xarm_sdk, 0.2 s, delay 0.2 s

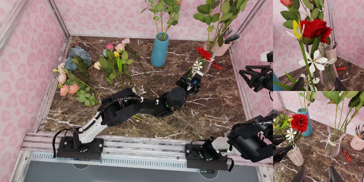R 282 -390 317, 75 54 -38, 58 -82 -1, 36. L 321 -218 223, 86 -50 14, -47 -86 -20, 47. Camera -122 28 871, 46 3 -89, 6 -100 0
right.set_servo_cartesian([281.8, -389.8, 317.3, -178.5, -67.7, 33.9])
right.set_gripper_position(339)
left.set_servo_cartesian([321.1, -217.8, 222.6, -55.7, -75.6, -153.6])
left.set_gripper_position(439)

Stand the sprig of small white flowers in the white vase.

right.set_servo_cartesian([281.8, -389.8, 317.4, -178.7, -67.7, 34.0])
right.set_gripper_position(341)
left.set_servo_cartesian([320.0, -218.8, 220.1, -56.5, -75.6, -153.3])
left.set_gripper_position(69)
